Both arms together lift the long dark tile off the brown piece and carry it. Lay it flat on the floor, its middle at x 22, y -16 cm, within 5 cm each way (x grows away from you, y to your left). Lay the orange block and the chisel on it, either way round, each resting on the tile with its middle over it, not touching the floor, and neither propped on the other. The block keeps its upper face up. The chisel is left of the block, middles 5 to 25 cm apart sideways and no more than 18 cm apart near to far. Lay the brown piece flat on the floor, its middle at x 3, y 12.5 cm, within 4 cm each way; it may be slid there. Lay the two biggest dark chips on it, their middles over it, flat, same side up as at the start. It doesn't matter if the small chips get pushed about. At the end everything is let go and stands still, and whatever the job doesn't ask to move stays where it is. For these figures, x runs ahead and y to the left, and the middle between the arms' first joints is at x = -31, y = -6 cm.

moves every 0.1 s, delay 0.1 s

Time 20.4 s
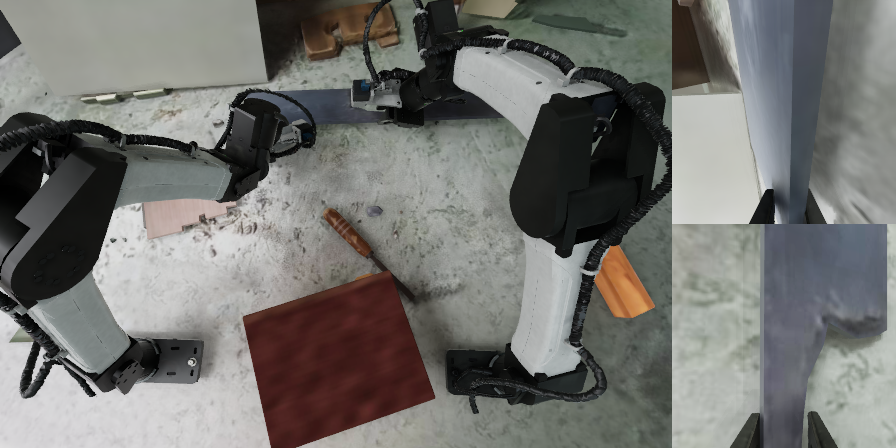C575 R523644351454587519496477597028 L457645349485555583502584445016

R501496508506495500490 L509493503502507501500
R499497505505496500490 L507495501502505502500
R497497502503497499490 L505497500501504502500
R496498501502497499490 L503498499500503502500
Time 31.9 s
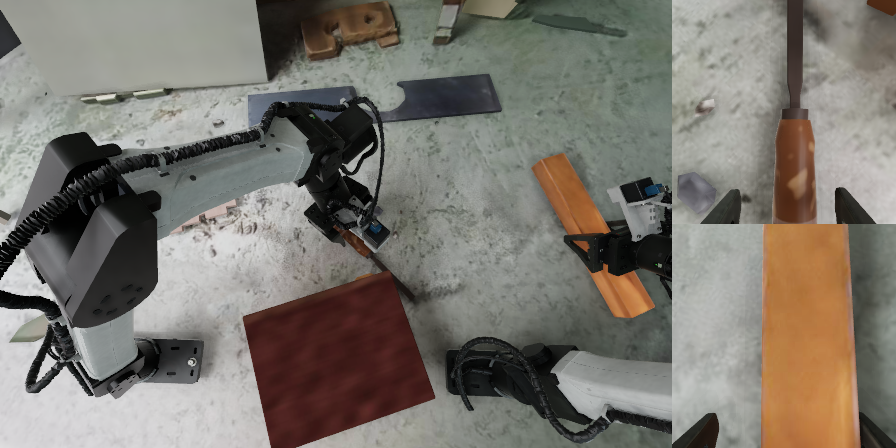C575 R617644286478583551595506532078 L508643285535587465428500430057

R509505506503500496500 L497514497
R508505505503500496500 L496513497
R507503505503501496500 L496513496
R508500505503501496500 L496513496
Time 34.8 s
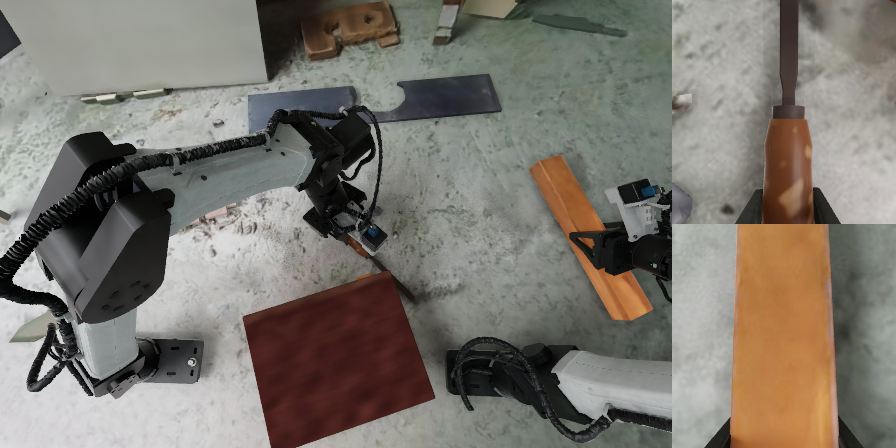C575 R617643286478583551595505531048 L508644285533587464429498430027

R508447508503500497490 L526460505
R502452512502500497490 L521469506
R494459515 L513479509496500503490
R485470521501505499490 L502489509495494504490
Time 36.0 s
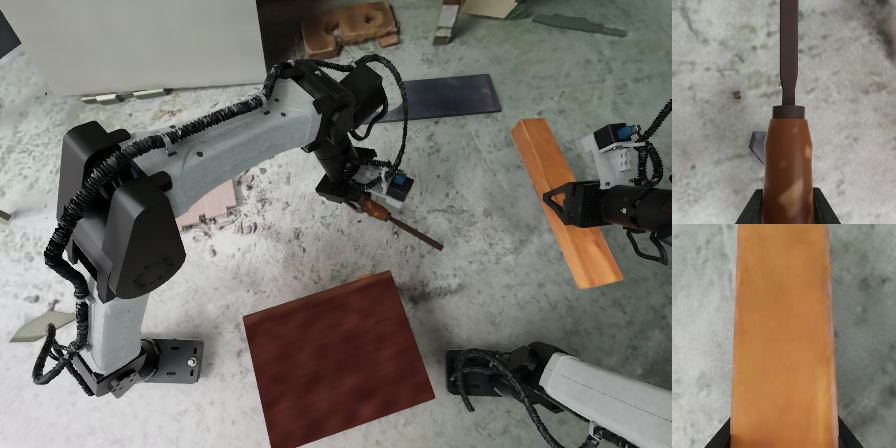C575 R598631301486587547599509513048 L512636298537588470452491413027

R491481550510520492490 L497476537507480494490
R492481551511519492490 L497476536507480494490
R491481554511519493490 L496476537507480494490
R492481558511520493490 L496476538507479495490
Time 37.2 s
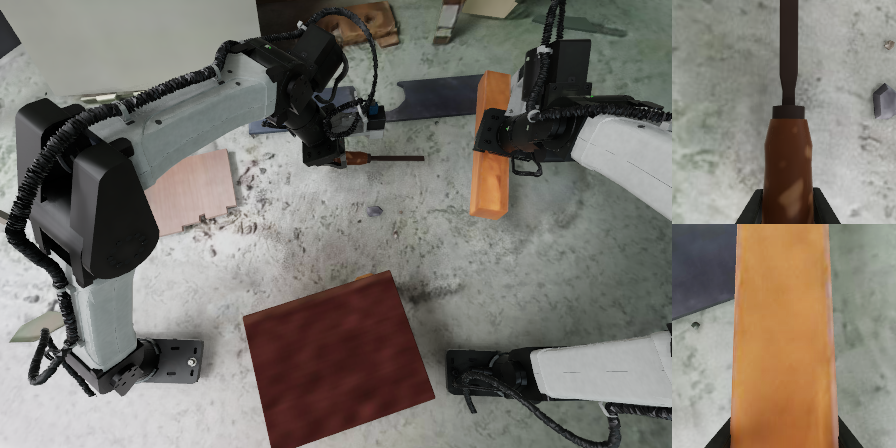C575 R573632330509589545597503475048 L503637321543590495508491401027

R483481551510520493490 L496472544510479495490
R485481548509519493490 L497472545510480495490
R483482548509519493490 L498471548511479495490
R483482546509520493490 L498472550511479495490
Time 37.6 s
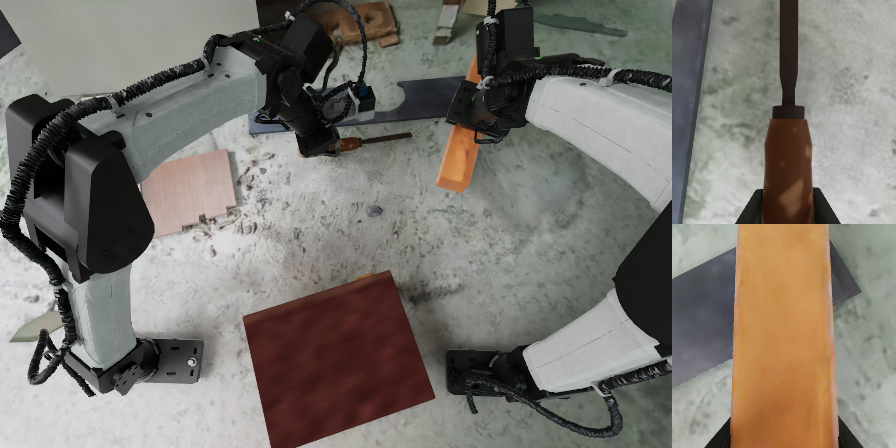C575 R563631343517588544592502461048 L499636329542591505529492405027

R484483544508519493490 L498477548510480495490
R483485542508521492490 L495482551509477496490
R483486541507523492490 L493487554509474497490
R485493537507521491490 L493490550508472498490
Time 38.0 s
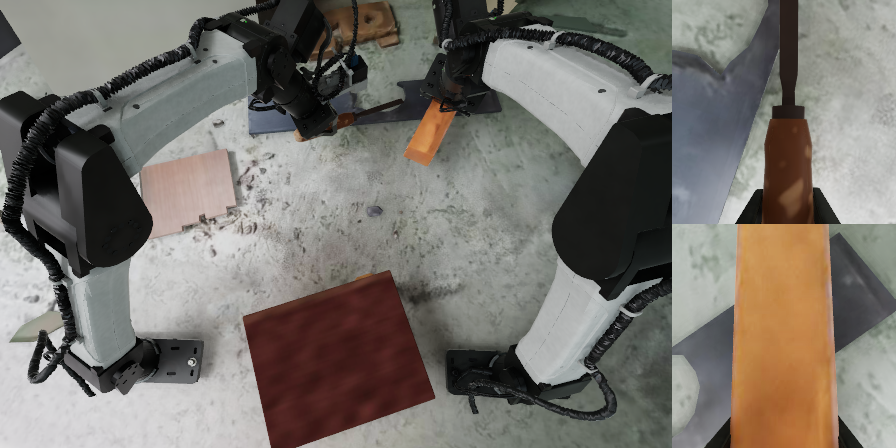C575 R555631354523588542586502449048 L497633337540590514545494411027

R488500530506517491490 L494489544509471498490
R496510518505512491490 L496491542509476497490
R502517514504508490490 L497494543510482496490
R507509512505506490490 L500493539510488496490
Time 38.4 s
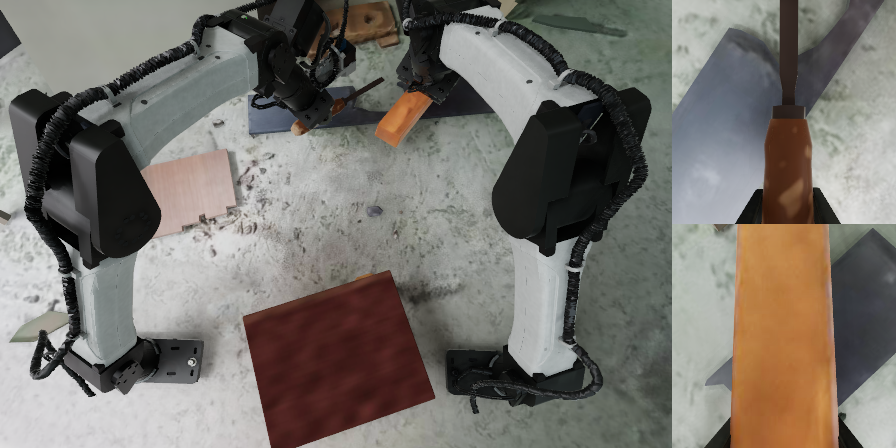C575 R548637361528588537579501439048 L494635345533592523566495425027

R507502514507505491490 L499499535510492497490
R506495515509504491490 L500500532510495497490
R506494516510503492490 L502500532511497496490
R506495516509503492490 L503498530511498496490
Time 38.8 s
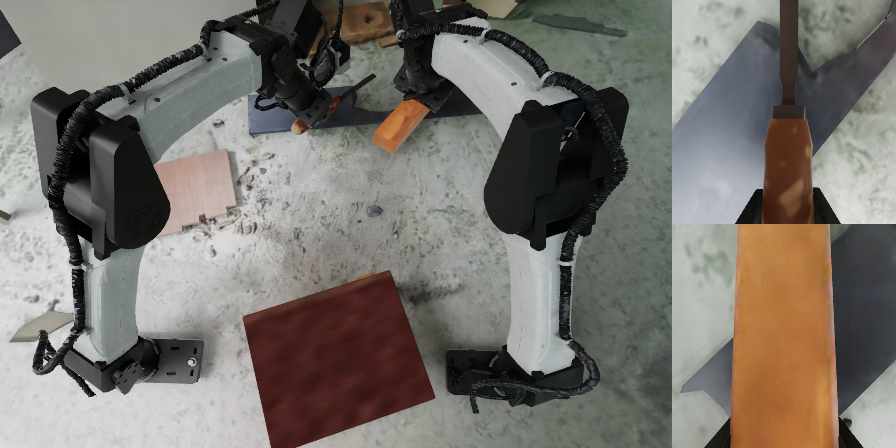C575 R548640360529589535578499438048 L492640348531592525570495429027

R506498515509503492490 L503498527510498496490
R506501515509503492490 L504498524510498496490
R506503515509503492490 L504499522509499497490
R506503514509503492490 L503500520509499497490
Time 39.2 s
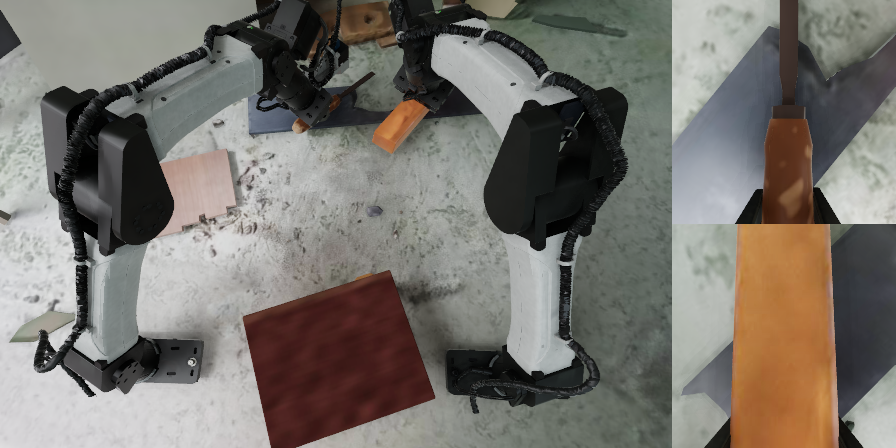C575 R548641361530588537578500438048 L493641351532591527571496429027

R506502513508503492490 L502503518508499498490
R507501512507503492490 L502504517507499498490
R506500512507502493490 L502505517507499498490
R506500512507502493490 L502503517508499498490
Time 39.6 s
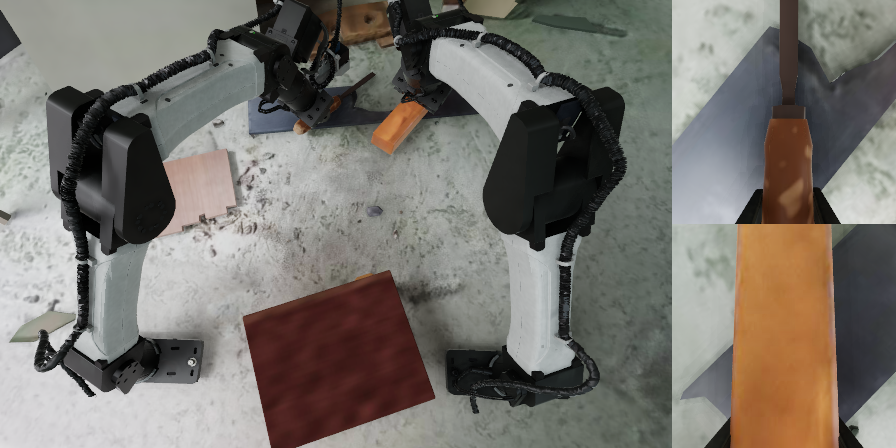C575 R548641361530588537578500438048 L493643351532591527571496429027

R505500512507502493490 L502500517508499498490
R506499511506502493490 L501498517507499498490
R506498509505502493490 L501498516507499498490
R506496506504502495490 L501498515507499498490
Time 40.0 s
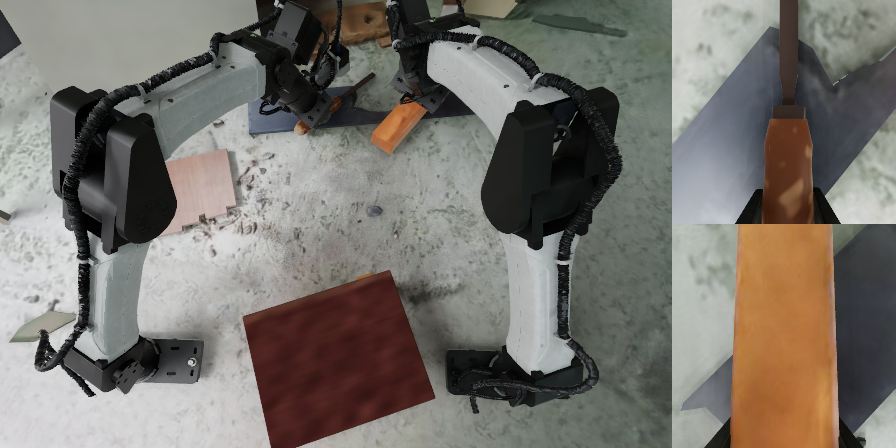C575 R549643363533586540578500437048 L493644351533590528571496429027

R504494504503501496490 L501498515507499498490
R503494503502501497490 L500498514506499499490
R502494502 L500497512505499499490
R501496502 L500497509504499499490
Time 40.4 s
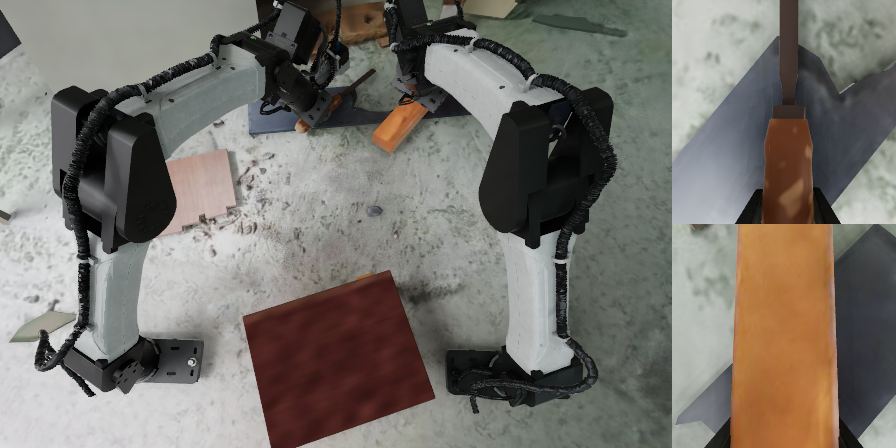C575 R550643363536584541577498436048 L493644353533589531571498430028

R499495502 L501497505
R499495502 L501497502
R499495502
R499496501 L501499499
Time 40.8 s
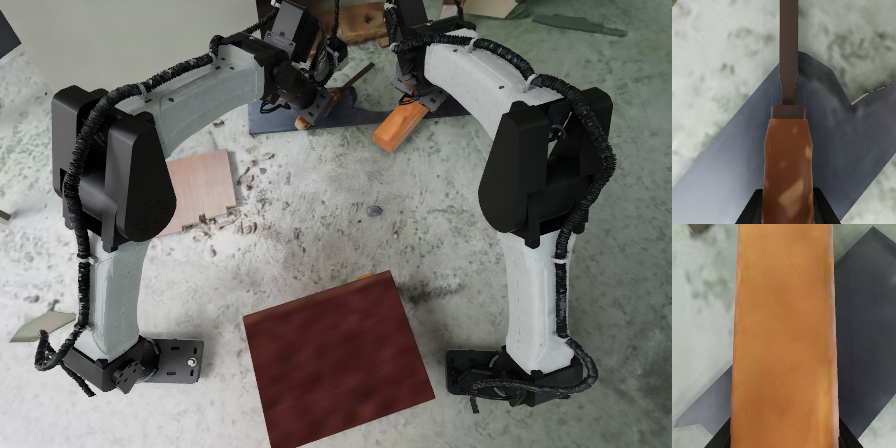C575 R550642364537583541577498436048 L493644355534588534572499430027

R499498500 L501499499
L501498499
L501498499
L501499499
L501499499
R499500498 L501499499
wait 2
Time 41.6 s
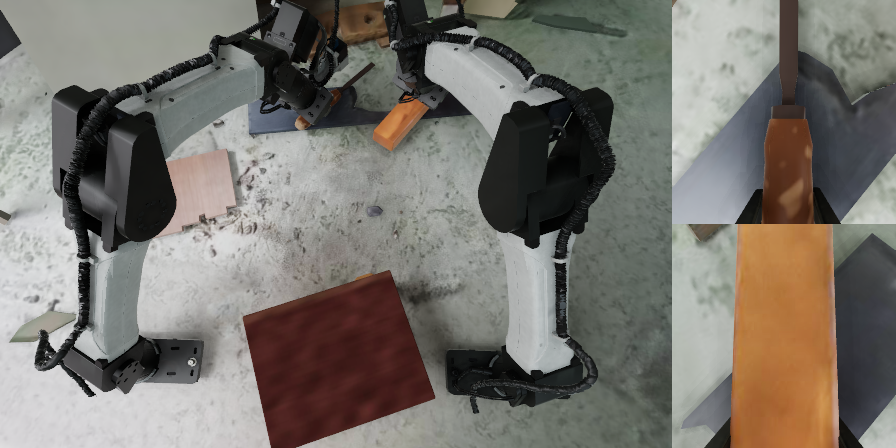C575 R550641364537583542577498436048 L493644355534588534572499430027

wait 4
R500503500 L500500499
R500506500 L500502499
R500506500 L500502500
R500506500
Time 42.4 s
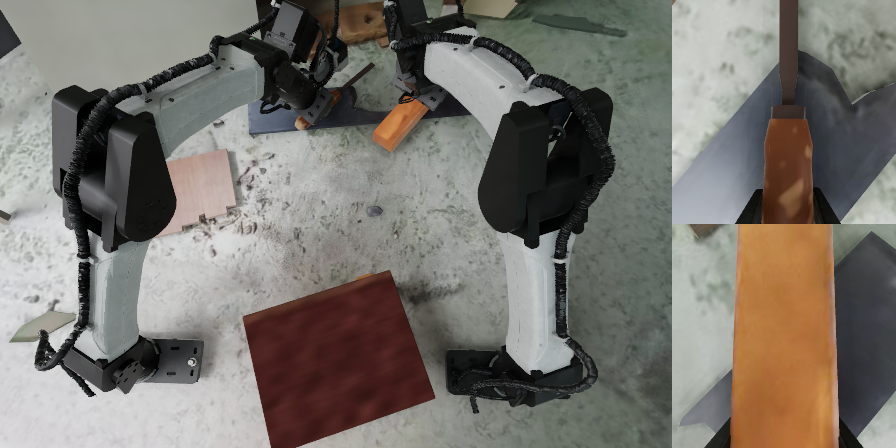C575 R550641364537583542577498436048 L493644355533588534572499430027

R500506500500500501524 L500501500500500500523
R500506500500500501524 L500501500500500500523
R500506500500500501521 L500501500500500500521
R500507498
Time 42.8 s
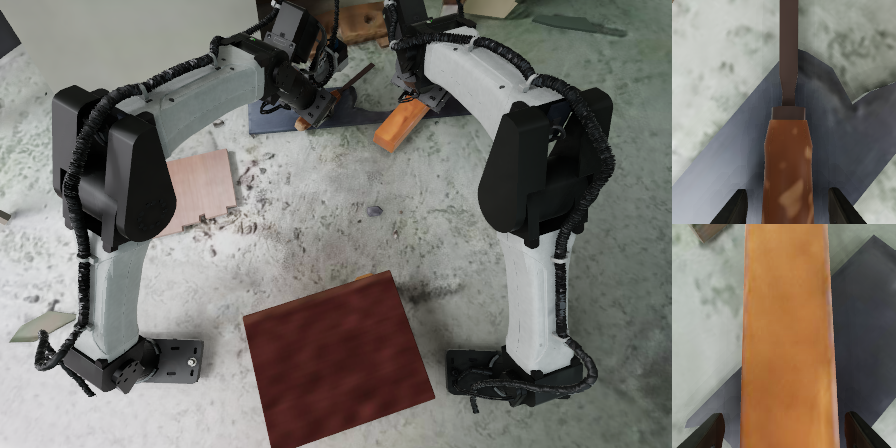C575 R550641365537582543577500436071 L493644355533588534572499430049

R501508495
R501508495
R501508495
R501506495
